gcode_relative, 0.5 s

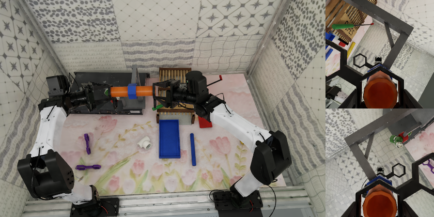R 376 17 308, 46 85 -25, -52 3 -85, 56. L 379 217 308, 41 -88 -24, 52 1 86, 56. Camera -138 5 928, 57 -1 -82, -5 -100 -2

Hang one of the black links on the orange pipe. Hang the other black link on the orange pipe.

T1 G91 G1 X2.4 Y17.0 Z0.8 A0.0 B-0.7 C0.4 S15.5
T2 G91 G1 X5.4 Y-14.4 Z3.2 A-0.5 B-0.1 C0.6 S15.3
